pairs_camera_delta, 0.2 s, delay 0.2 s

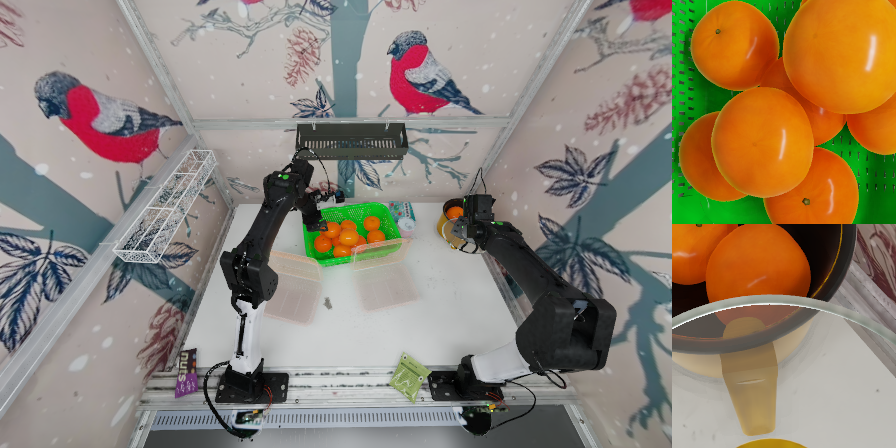R 460 25 770, 45 2 89, 80 44 -41, 17. L -46 -23 783, 41 36 84, 18 87 -46, 91. Camera 804, -1 -64 -77

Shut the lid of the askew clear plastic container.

R: position x=+38 y=-106 z=-4 rotation rx=+0.0 ry=+6.4 rz=+9.3 grip=-7 | L: position x=+4 y=+7 z=+2 rotation rx=-1.6 ry=+1.4 rz=+1.0 grip=+1
